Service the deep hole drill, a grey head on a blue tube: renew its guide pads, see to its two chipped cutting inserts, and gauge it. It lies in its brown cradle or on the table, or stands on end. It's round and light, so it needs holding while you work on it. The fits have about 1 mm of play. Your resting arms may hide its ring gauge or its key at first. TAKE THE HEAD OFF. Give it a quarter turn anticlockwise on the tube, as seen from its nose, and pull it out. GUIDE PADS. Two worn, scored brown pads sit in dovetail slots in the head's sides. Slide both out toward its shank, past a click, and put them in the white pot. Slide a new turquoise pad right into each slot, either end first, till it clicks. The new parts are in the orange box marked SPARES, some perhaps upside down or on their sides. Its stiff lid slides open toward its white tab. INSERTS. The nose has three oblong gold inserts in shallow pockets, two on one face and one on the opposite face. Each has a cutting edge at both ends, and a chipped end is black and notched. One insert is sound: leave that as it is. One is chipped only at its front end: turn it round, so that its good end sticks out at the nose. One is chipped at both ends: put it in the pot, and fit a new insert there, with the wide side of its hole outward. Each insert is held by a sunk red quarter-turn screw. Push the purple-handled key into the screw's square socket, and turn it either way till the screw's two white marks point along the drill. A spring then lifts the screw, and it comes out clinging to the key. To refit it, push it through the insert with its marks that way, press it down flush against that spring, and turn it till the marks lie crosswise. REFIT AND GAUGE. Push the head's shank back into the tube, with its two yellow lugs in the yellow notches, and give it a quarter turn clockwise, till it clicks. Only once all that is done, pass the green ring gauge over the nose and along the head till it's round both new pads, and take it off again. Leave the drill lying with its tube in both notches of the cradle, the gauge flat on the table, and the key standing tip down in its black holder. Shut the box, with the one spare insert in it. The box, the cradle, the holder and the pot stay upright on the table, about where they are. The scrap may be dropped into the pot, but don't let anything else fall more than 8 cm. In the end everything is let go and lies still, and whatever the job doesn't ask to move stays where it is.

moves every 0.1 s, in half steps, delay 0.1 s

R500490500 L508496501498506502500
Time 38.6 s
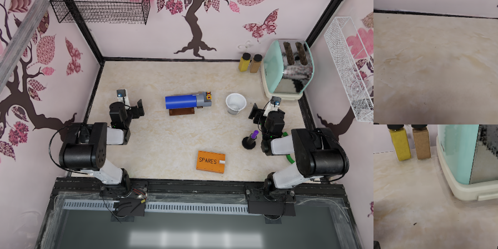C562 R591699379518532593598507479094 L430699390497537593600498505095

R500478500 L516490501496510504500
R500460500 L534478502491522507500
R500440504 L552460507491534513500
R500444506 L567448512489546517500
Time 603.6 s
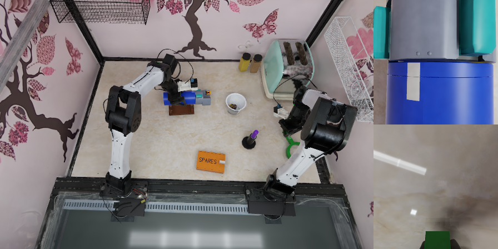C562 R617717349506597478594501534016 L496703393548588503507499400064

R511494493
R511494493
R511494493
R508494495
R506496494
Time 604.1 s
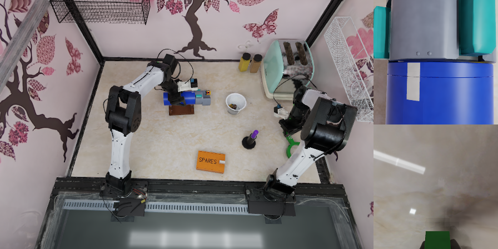C562 R618716349508597477594500534016 L496703393548588502507499400064

R504496496
R502496498
R500496498
hold
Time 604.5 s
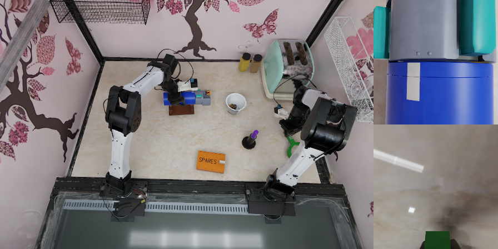C562 R618716349509597477594499534016 L496703393548588502507499400064

hold
hold
hold
R500498502
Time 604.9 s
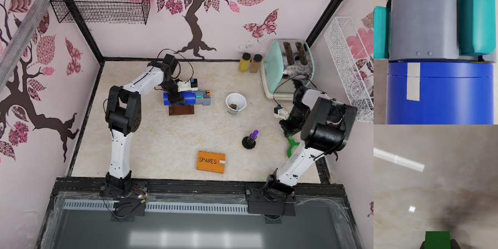C562 R618716348509597476594500534016 L496703393548588502507499400064

R500498504
R500498504
R500498504
R502498504
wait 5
R500502500 L500502500
R500506500 L500504500
R500514500 L500512500
R500520500 L500520500
R500524500 L500528500
R498528498 L500534498
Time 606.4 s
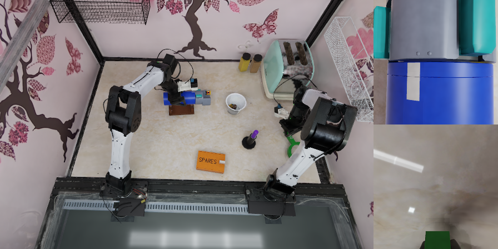C562 R618716349509597477594499534016 L496703393548588503507499400064

R496528494 L500532496
R497528492 L500532498
R497526492 L500530500
R496524494 L500532500
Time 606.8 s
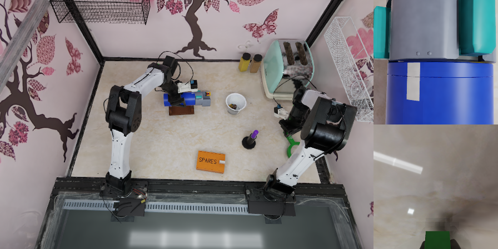C562 R619717349510597478594498534016 L496706393548588503507499400064

R497522492 L500532498
R497520492 L498530496
R497520492 L498528496
R497520492 L498522496
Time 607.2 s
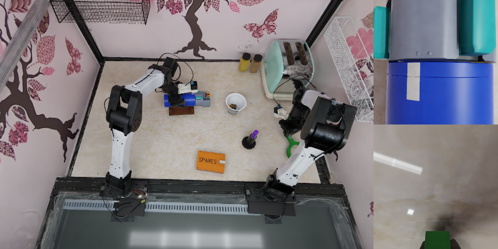C562 R619718350510597478594498534016 L496708394548588503507499400064

R497516492 L500520496
R498508496 L500518498
L500518496
L498518496
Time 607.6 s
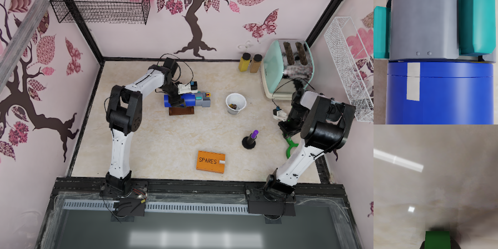C562 R618720348510597476594499534016 L496708394548588503507500400064

L498518496
L498516496
L500512496
L500504500
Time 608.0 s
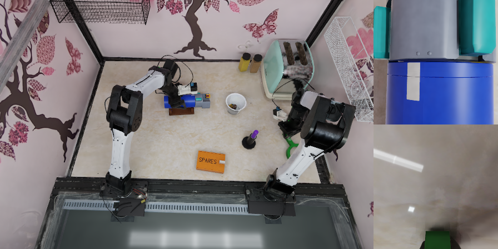C562 R618720348510597476594499534016 L496710393548588502507499400064

hold
hold
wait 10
R500502502502502500526 L500502500500498502521
R500502502502502500526 L500502500500500502521
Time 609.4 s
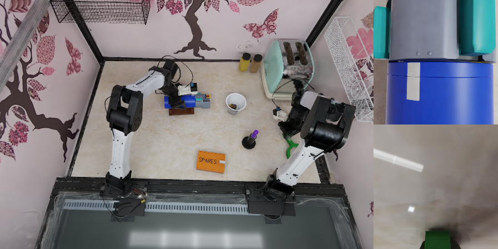C562 R618720348510597476594499534018 L496710393548588502507499400064

R500500502500500500520 L498502502500498502519
L492506493496498506500
R504498500 L489508489493498508500
R504498500 L489508489493498508500
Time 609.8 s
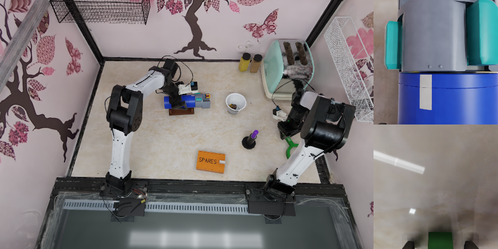C562 R618720348508597477594500533040 L497709394551586504507501400083

R504494500 L490490493498498506500
R504488500 L490470499502498504500
R504470498 L488454501
R504450498 L482442501
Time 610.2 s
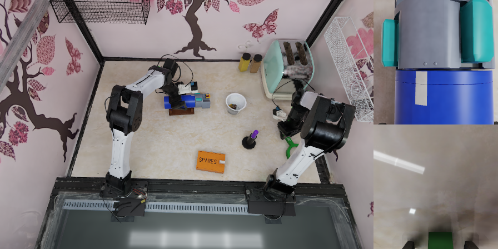C562 R618720348508597477594500533040 L497708394550587503507500400083

R504426498 L476428496
R504404498 L472418492
R503406492 L470424492502500502500
R501416486 L470438492
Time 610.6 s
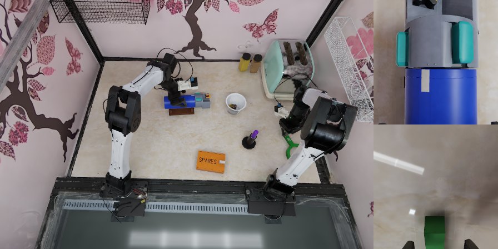C562 R618714351508597479594499533040 L496700394550587503507500400083

R497442478492500499500 L477468490498500504500
R497458478492500499500 L483490487
R499464482494500498500 L487496489
R501466486 L486496493
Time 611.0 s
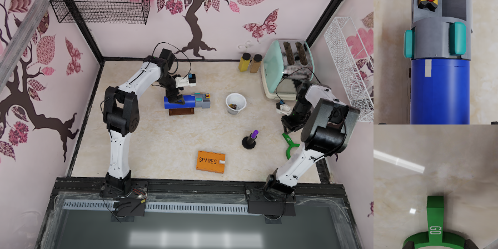C562 R618710350508597478594500533040 L494696394549587503508499400083

R503466488 L488496493
R503466490 L488496493
R505470490 L488496493
R505480492 L488496493
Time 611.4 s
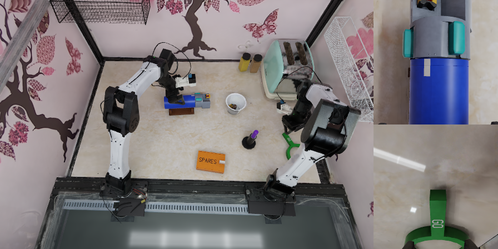C562 R618707350508597478594500533040 L494697393549587502508498400083

R503492492 L488494495
R502498494 L490490499
L494492502
L496498500
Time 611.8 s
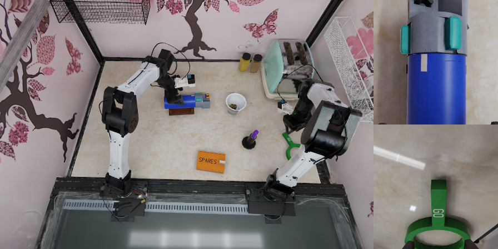C562 R618705348509597476594500533040 L493696393549587503507499400083

hold
hold
hold
R500502504
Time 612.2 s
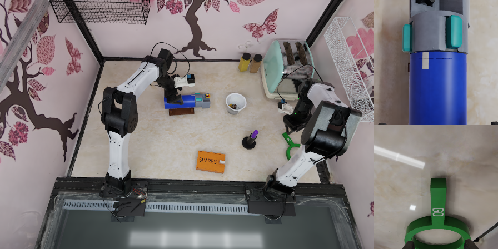C562 R618705348509597476594500533040 L493696393549587503507500400083

hold
hold
hold
hold
